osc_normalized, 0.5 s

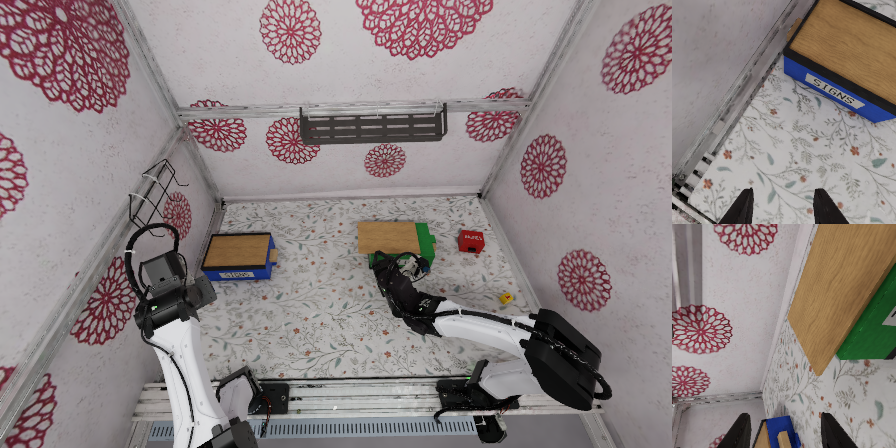R 326 -66 179, 94 15 -32, -27 -25 -93, 43. L 205 423 235, 50 30 -81, 51 -86 0, 39. Camera -115 52 888, 64 1 -77, -2 -100 -3

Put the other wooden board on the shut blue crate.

[0.226, 0.258, -0.462, 0.171, -0.131, -0.190, 0.07, 0.002, 0.000, -0.001, 0.000, 0.000, 0.000, 0.17]
